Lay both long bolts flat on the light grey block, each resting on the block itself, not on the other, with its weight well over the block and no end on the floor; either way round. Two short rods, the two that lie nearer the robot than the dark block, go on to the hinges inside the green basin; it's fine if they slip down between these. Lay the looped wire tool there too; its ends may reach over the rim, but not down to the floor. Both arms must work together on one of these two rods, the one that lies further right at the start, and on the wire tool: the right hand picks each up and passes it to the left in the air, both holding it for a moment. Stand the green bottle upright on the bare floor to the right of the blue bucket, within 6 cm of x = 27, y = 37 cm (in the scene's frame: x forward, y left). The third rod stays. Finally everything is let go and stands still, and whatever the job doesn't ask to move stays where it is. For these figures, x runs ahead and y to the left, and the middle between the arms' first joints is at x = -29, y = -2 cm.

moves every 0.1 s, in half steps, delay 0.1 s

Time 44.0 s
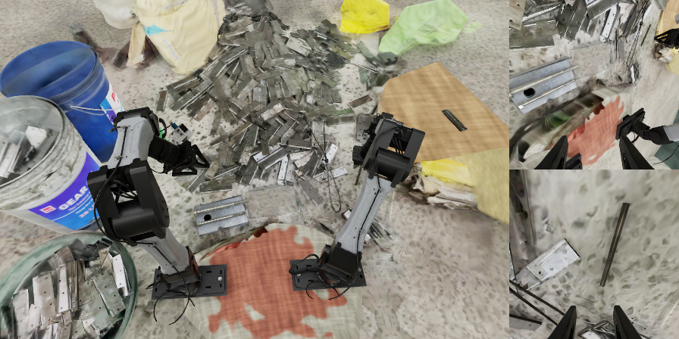C560 R608723382502600500597498475036 L467671350563578506578437505052

R521544490493526505500 L533504528496502489500
R519544488493524505500 L531506525496502491500
R518538485495520503500 L526506520495502493500
R510534484495518503500 L523506517497502493500
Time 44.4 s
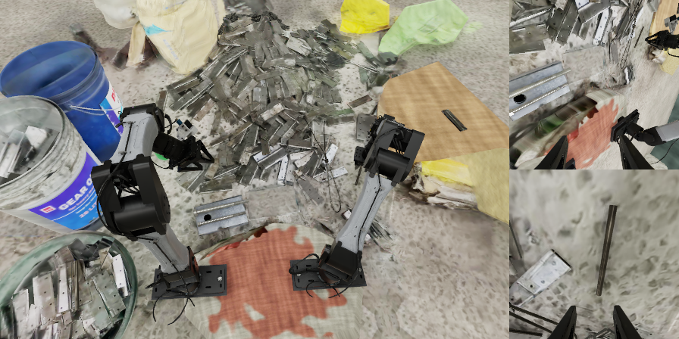C560 R611727383502600499594498467036 L470671353565576505576435505052

R505534487495516503500 L521508517497502493500
R503540488495516503500 L521508517497502493500
R503542488495516503500 L521508517495504493500
R503540488498514502500 L519508515497504493500
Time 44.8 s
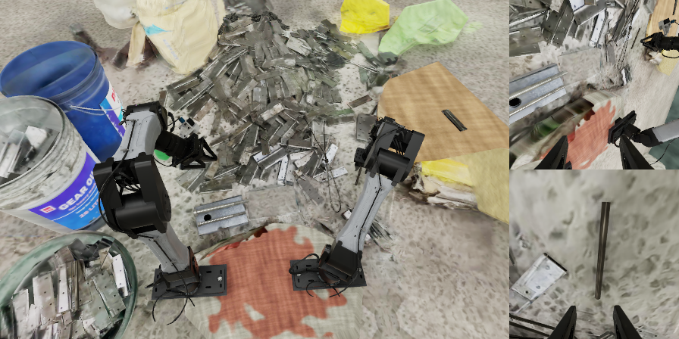C560 R611730382501600498593498462036 L472670355566575506574433505052

R504530491500512502500 L516510512497504495500
R504526491500510502500 L513510507495502497500
R501526486497508503500 L511512506495502497500
R501526484495508503500 L511512505
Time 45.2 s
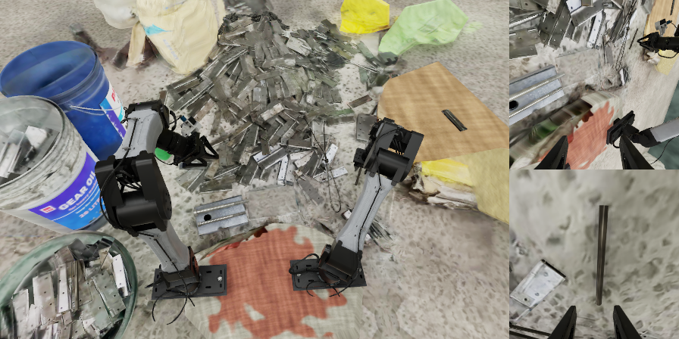C560 R612730383502600500592498460036 L473670356567574506574433505052

R500526482495506503500 L511512505497502497500
R500526482495506503500 L511512505
R500526484495506503500 L509512504
R500526482495506503500 L510512502497504497500
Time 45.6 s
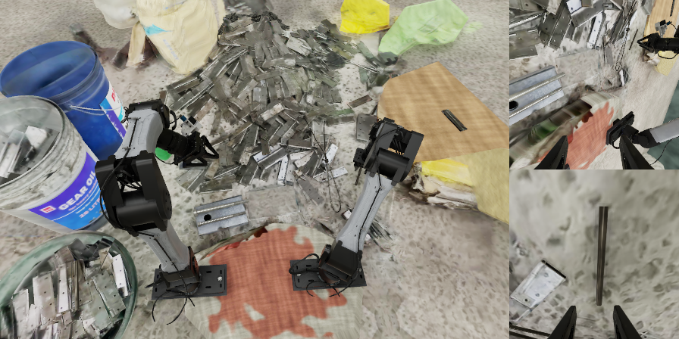C560 R612730383502600500592499460036 L473670356567574506574433505052

R500526482495506503500 L510512502497504497500
R500526482495506503500 L510512502497504497500
R500526482495506503500 L510512502497504497500
R500526482495506503500 L510512502497504497500
R500524482493506503500 L510512502497504497500
R499518485495504503500 L510510502
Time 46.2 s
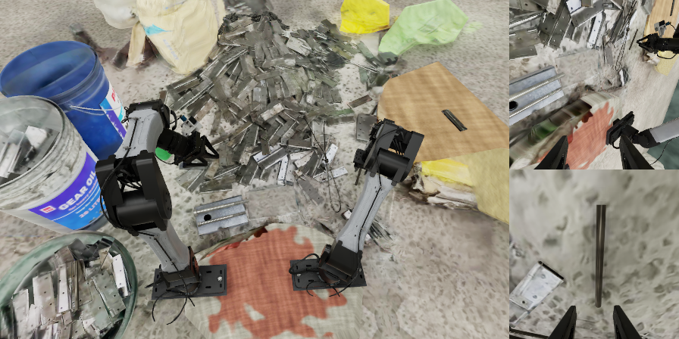C560 R612732382501600499591499458036 L473671356567574505574433505052

R497508493 L506506501
hold
hold
hold
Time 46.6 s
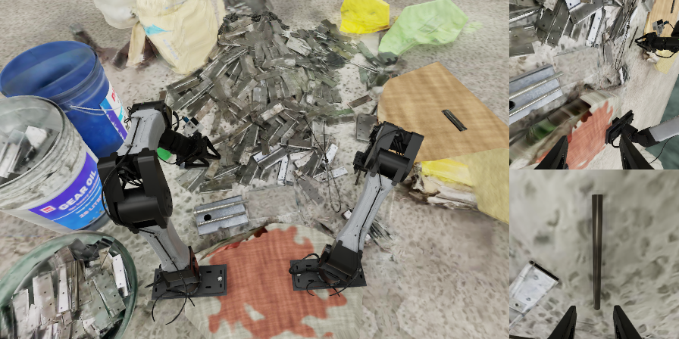C560 R612734381500600498591499458036 L474671356568573503573432505052

R500516500
R502532502
R503540505
R503540505
R506526511
R511514517
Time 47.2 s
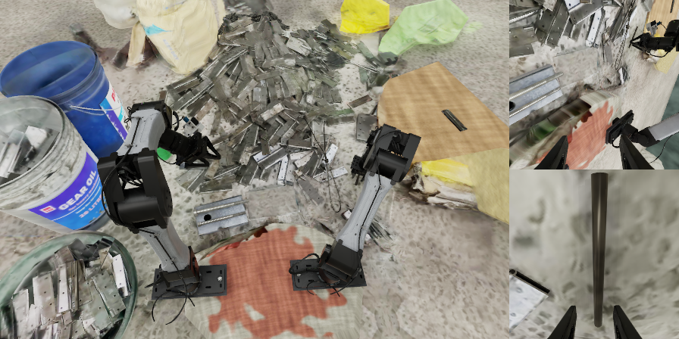C560 R611741380499600495591499458036 L474671356568573504573432505052

R510506519505500497500
R511504517
R509506514
R508506512
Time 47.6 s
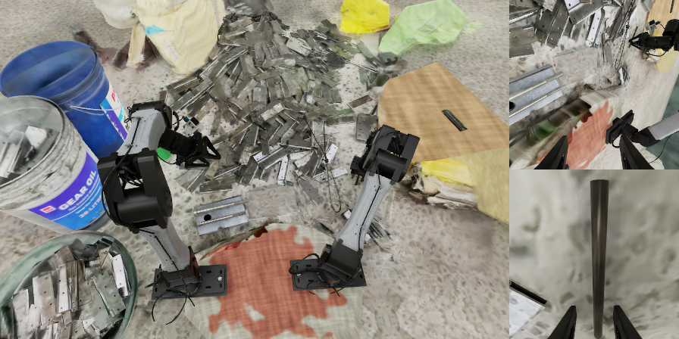C560 R612742381499600496591499458036 L474671356568573504573432505052

R506506510502500498464
R507506508502500498464
R505506505500500498486
R506506501500500498493
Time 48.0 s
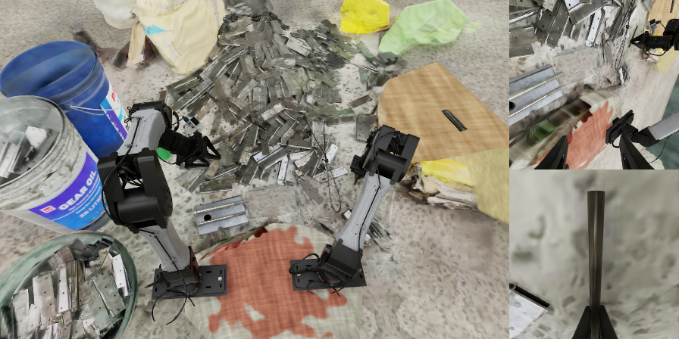C560 R612742382499600498591500458008 L474671356568573503573432505052

R506506501498500498493
R506506501498500498493
R506492501
R506478501
R498452500500498500493
R492426498502496500493
R479404495503494505493
R470386497507492506493
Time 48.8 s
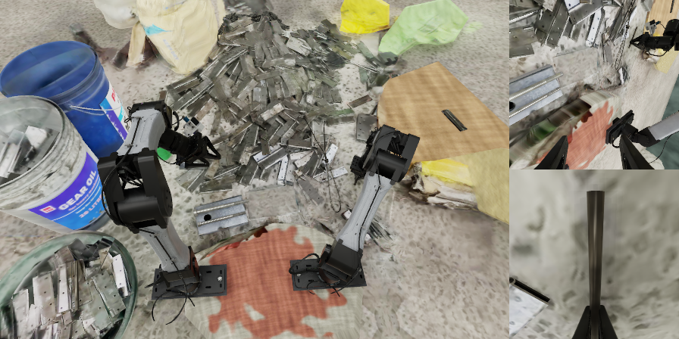C560 R610739379497600495591501458008 L474671356568573504573432505052

R459386501510490508493
R449396497510488510493
R432416491510486512493
R421428489509484514493
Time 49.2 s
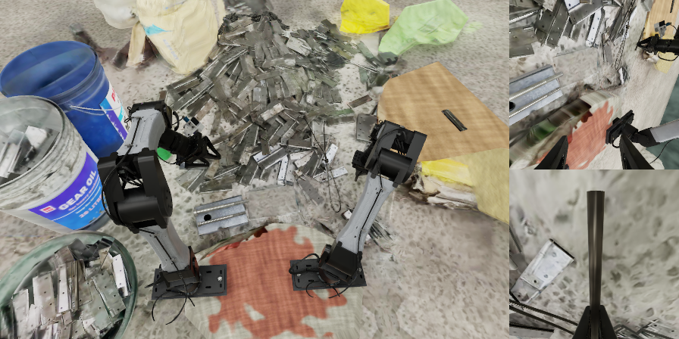C560 R605727378493600499591506459008 L474671356568573504573432505052

R413436487509484514493
R413440493511484515493
R413444493513484515493
R413448495515484514493
